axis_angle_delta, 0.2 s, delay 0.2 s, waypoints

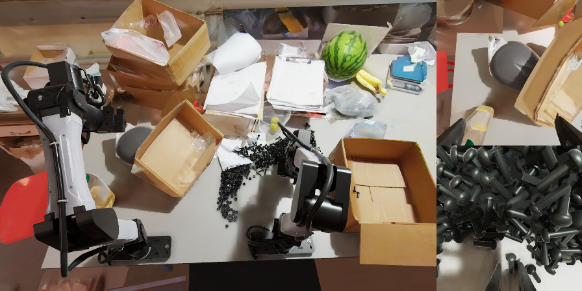R 248 -294 15, 26 -5 -97, -20 -98 -1, 15. L 273 280 312, 48 2 -88, 3 -100 -1, 92. Camera -177 -34 865, 55 0 -83, -3 -100 -2

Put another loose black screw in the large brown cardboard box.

right position: 0.0 -0.2 2.6; rotation: 0.34 0.06 -0.94 0.3; gripper: 0.0
left position: 0.0 0.0 0.0
